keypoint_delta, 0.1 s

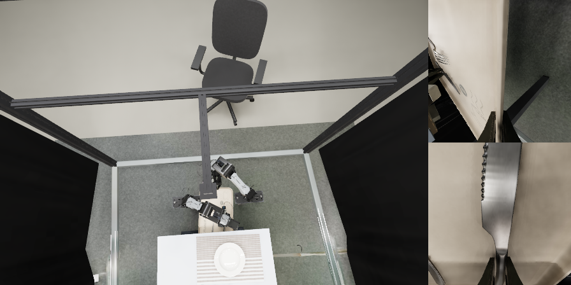R 77 1873 -23, -1 99 -13, 100 2 5, 13. L 27 1868 245, 5 71 -70, -3 70 71, 8. Camera 1758, 0 95 32, 100 0 0

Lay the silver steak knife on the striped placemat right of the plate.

R473476514499500504487501500 L499499499500496496500506506
